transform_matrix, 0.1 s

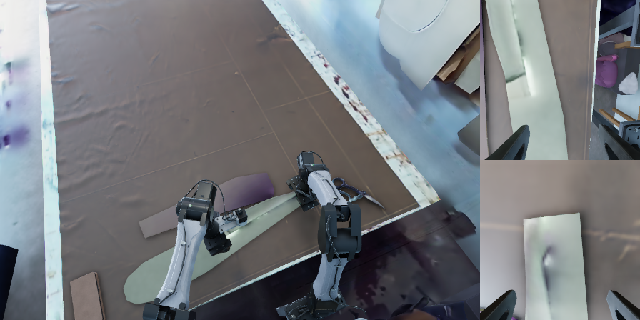R 371 -355 36, 5 -2 -100, -100 -7 -5, 91. L 288 -3 189, -18 -27 -95, -98 -3 19, 71. Camera 68 22 1063, 47 -18 -86, -36 -93 0
right matrix: 0.072 -0.996 0.047 0.371 -0.997 -0.073 -0.016 -0.355 0.019 -0.046 -0.999 0.036; gripper: 0.091
left matrix: 0.080 -0.980 -0.180 0.288 -0.962 -0.028 -0.273 -0.003 0.263 0.195 -0.945 0.189; gripper: 0.071

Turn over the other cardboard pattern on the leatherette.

right matrix: 0.116 -0.993 0.023 0.377 -0.993 -0.116 -0.004 -0.349 0.006 -0.022 -1.000 0.030; gripper: 0.092
left matrix: 0.102 -0.975 -0.195 0.283 -0.969 -0.052 -0.243 0.004 0.226 0.214 -0.950 0.188; gripper: 0.070
